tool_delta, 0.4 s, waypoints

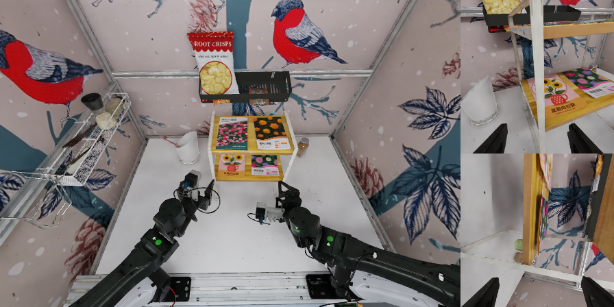R 177 599 321, -18 26 95, -4 -97 26, 80. L -93 542 340, 36 7 93, 93 4 -36, 59. Camera 796, 0 76 65, 100 0 0

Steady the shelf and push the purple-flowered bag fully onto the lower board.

R496494498501499498500 L497501501500499497501
